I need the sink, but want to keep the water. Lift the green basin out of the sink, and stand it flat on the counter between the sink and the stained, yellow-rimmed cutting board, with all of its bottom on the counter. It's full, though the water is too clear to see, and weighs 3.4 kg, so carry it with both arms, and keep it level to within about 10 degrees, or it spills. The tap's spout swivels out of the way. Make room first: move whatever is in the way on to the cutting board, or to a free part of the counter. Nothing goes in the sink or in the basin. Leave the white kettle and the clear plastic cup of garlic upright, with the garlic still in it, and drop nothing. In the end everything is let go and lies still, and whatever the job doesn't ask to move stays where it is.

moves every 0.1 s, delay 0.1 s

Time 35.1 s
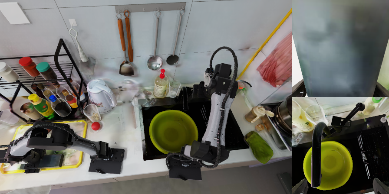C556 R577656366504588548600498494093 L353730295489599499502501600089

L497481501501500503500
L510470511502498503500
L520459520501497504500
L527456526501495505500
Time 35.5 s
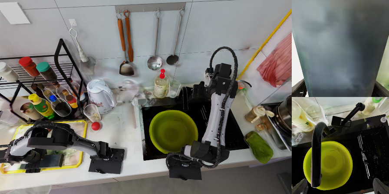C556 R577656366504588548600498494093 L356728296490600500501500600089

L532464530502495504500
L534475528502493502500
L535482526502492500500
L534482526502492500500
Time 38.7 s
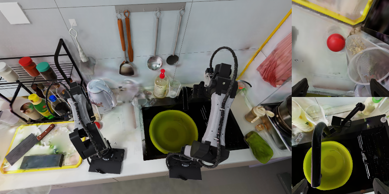C556 R577656366504588548600498494093 L419697354493600506466492594089

L501503511503498499500
L501502508503498499500
L501501506503499499500
L501500504
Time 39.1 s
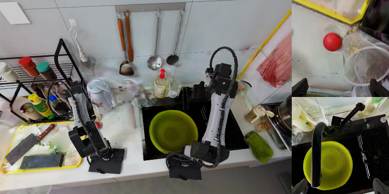C556 R577656366504588548600498494093 L419698356493600507465491593089

L501499504
L502498504
L502498504
L502498504
L502498504
L502498504
L501498503
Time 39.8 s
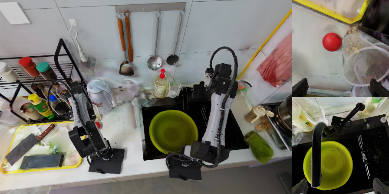C556 R577656366504588548600498494093 L419698357493600507464491593089

L501498502
L501498502
L500498501
hold
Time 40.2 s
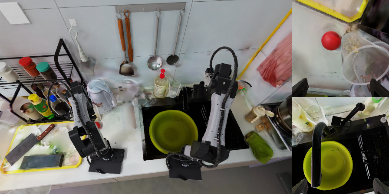C556 R577656366504588548600498494093 L419698357494599508464490593089

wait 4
L499505501501499501460
L499511503501500501460
L499518503500500500464
L498519503500500500485
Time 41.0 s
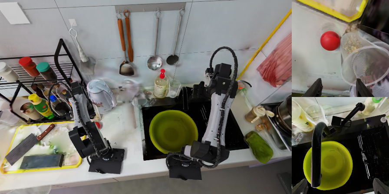C556 R577656366504588548600498494093 L419700357494599509464489593046

L497518505500500500492
L497516505
L498513504
L498512503
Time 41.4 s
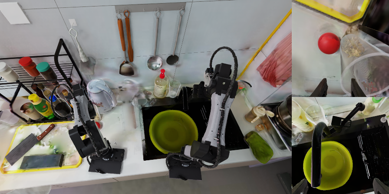C556 R577656366504588548600498494093 L419704358494599510464489593035

L499512503
L499513502
L499514502
L499511501
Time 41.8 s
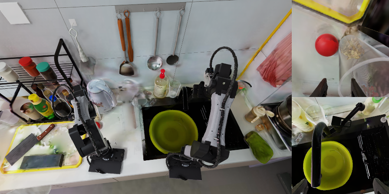C556 R577656366504588548600498494093 L418707359494599510464488593035

L499508501
L499505501
L500505500
L500505499
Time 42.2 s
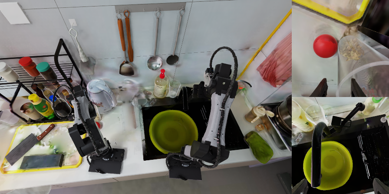C556 R577656366504588548600498494093 L418708359493599511464488593035

L501505499
L501505499
L501505499
L500505498
L500505498
L501505499
L501505499
L501505499
L501505498
L501505498
L501505498
L501505498
L501505498
L500504499
L500503500
hold
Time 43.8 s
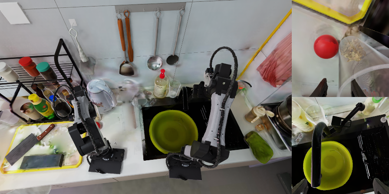C556 R577656366504588548600498494093 L418709359494599509464489593035

hold
hold
L500500500500500500495
L500500500500500500495
L500500500500500500490
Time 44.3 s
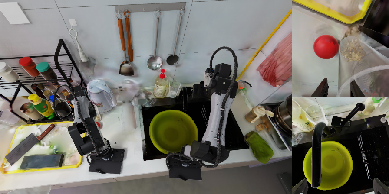C556 R577656366504588548600498494093 L418709359494599509464489593032

L500500500500500500490
L500500500500500500490
L500500500500500500490
L500500500500500500490
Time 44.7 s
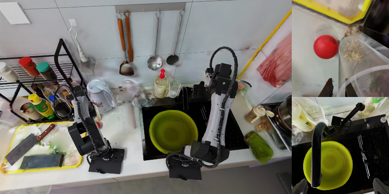C556 R577656366504588548600498494093 L418709359494599509464489593018

L500500499500500500492
L500500499500500500494
L500500499500500500495
L500500499500500500495
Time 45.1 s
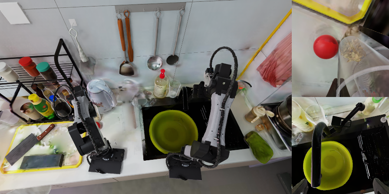C556 R577656366504588548600498494093 L418709359494599509464489593005

L500500499500500500495
hold
L501493500500500500505
L502486500
L503472499
L504457500
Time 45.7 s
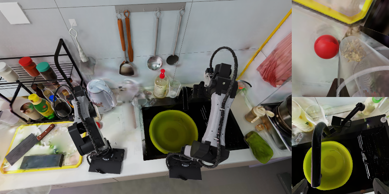C556 R577656366504588548600498494093 L418708359494599508464490593005

L505446493
L508442483
L506454467500501500500
L504466455498502500500
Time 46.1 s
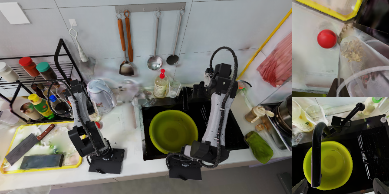C556 R577656366504588548600498494093 L419694358493599511464487593005

L502479456498503500500
L493485460498506500500
L484488463499509500500
L481491469499510500500
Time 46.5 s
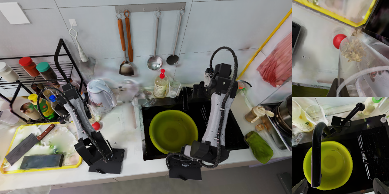C556 R577656366504588548600498494093 L418688345494599510463489592005

L477493474500514500500
L472494479501517501500
L471494483502517501500
L468500486502519502500
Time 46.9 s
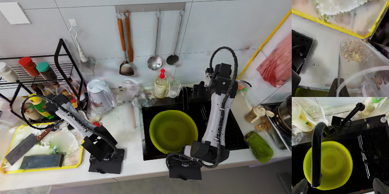C556 R577656366504588548600498494093 L410689335496600508466491594005

L466504487502521503500
L467505490503519504500
L463508490503521504500
L460510490503522504500
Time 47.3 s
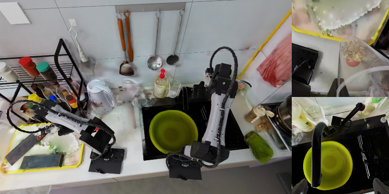C556 R577656366504588548600498494093 L402692330500600508478492597005

L462509491503520504500
L459506491503521505500
L455501491503522506500
L456497492503520507500
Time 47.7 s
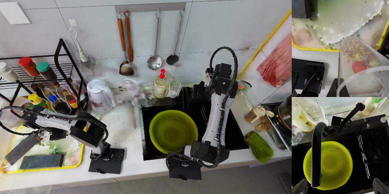C556 R577656366504588548600498494093 L393697325504600509494492599005

L454495492503520506500
L454493490503521506500
L457492490503519505500
L457493489502519504500
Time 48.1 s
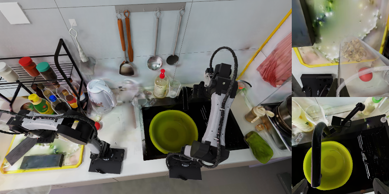C556 R577656366504588548600498494093 L380698322503599510510490599005

L458492489502519503500
L461492491502518502500
L462493489502518502500
L463493488502518501500
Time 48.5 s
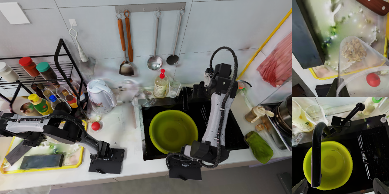C556 R577656366504588548600498494093 L367698318502599510525490596005

L467493489502517501500
L465497488501517500500
L467499489501517500500
L470500490501515500500
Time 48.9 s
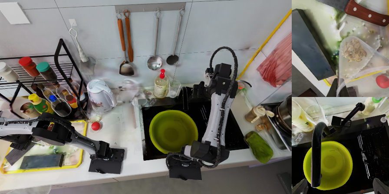C556 R577656366504588548600498494093 L355697314503599510539489591005

L476504490501513499500
L483505491501511499500
L486505492501510499500
L491503494501507500500
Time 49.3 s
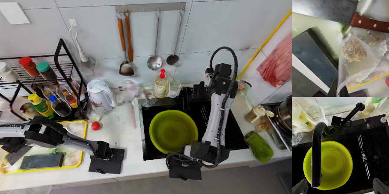C556 R577656366504588548600498494093 L347700312504599511549489586005

L493503496500506500500
L494503497500505500500
L493505497500504501500
L494504497500503501500
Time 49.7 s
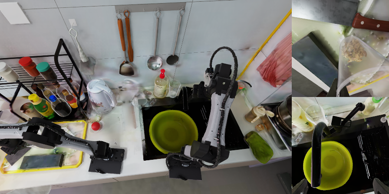C556 R577656366504588548600498494093 L345702311506599511553488584005

L494504497
L495506497
L495509496
L496510496
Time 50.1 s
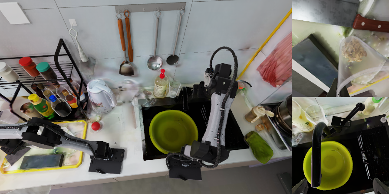C556 R577656366504588548600498494093 L345703311506599511554488583005

L497508496
L497505497
L497505497
L497505497
L497505497
L497505497
L497505497
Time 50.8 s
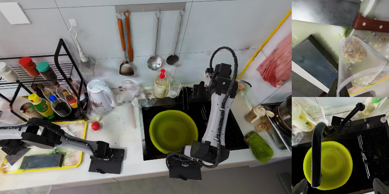C556 R577656366504588548600498494093 L345704311506599511554488583005

L497505498
L498504499
L498504500
L498504500
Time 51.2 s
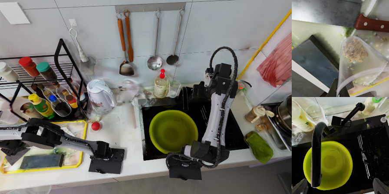C556 R577656366504588548600498494093 L344704310505599511555488583005

L499504500
L499504500
L499504500
L499504500
L499504500
L499503500500500499540
L499502500500500499540
L500499500500500499540
L501493501500500500540
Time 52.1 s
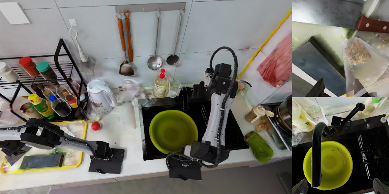C556 R577656366504588548600498494093 L344706310506599511555488583047

L501480501501501502534
L501471501502501504514
L506453502504503509500
L514440505505504512500
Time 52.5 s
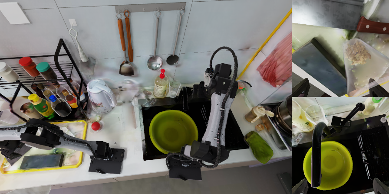C556 R577656366504588548600498494093 L343705310504599511556489582085

L529440510506507514500
L541443515506509516500
L546455517506510515500
L540469519506511515500
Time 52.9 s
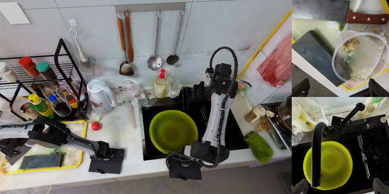C556 R577656366504588548600498494093 L352694310497599514561490579085

L535480520506512514500
L536486521505512512500
L522484518504509511500
L523484520504510511500
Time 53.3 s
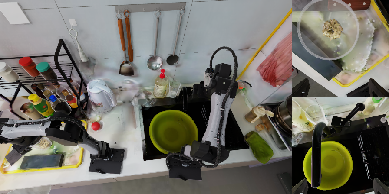C556 R577656366504588548600498494093 L366692313492598518569492572085

L526487521505510511500
L538493523505512509500
L540492525505513509500
L537492526505514510500
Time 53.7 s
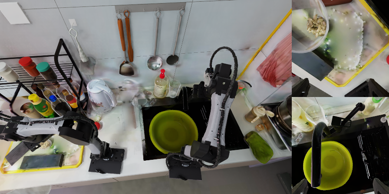C556 R577656366504588548600498494093 L377693318489597521575494565085

L537495527505514509500
L524493520504510508500
L524495520504510507500
L525497522505511507500
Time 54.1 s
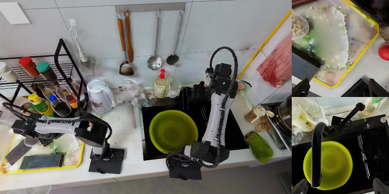C556 R577656366504588548600498494093 L388695323488596524583496556085

L535502527505513507500
L525496521505510506500
L523497521505509507500
L523500523505510506500
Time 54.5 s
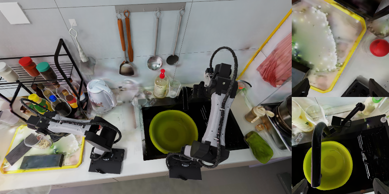C556 R577656366504588548600498494093 L398698328488596527589498545085

L533507527505512505500
L523500521505508505500
L520501521506506505500
L520503524506507504500
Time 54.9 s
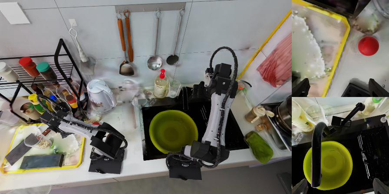C556 R577656366504588548600498494093 L407703334490595530595499533085

L528509528505510504500
L519503521505506504500
L514505520505505504500
L512509522505505504500
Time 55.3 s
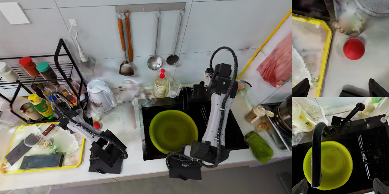C556 R577656366504588548600498494093 L416708340494595532598499520085

L519517527505508504500
L515523525505507504500
L507525522506504504500
L500524520506502505500
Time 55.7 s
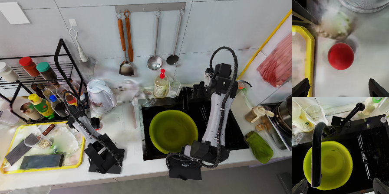C556 R577656366504588548600498494093 L423718345499595532600498509085

L496514518506501505500
L494510517507500505500
L492507515507499505500
L494509512506499504500
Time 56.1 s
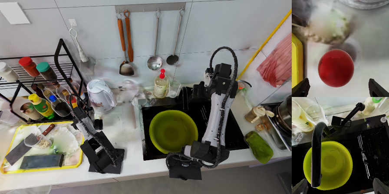C556 R577656366504588548600498494093 L424726347499594533600499507085

L495507511505499504500
L494503511506499504500
L494500511505499504500
L495500510505499503500
